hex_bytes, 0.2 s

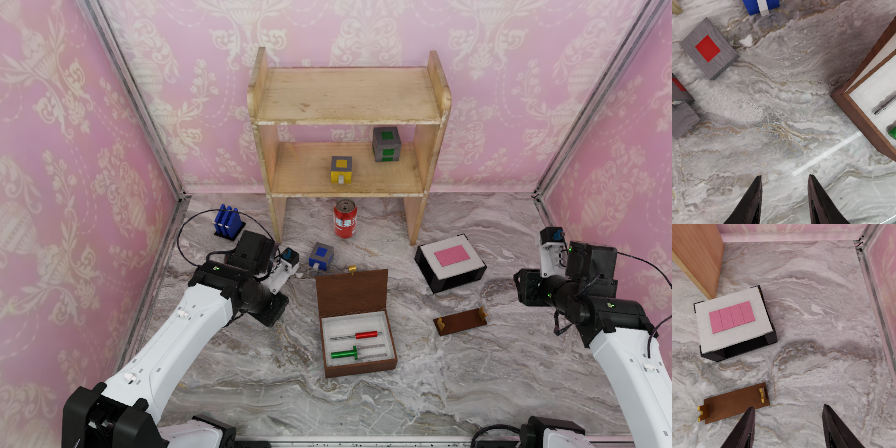R 399 684 416, 0 71 71, 100 1 -1, 49. L -138 735 382, 16 93 32, 82 5 -57, 34. Camera 883, 0 77 64, 100 1 0

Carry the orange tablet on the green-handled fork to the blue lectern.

8008008008008008007978449427DB7897D6972A3C
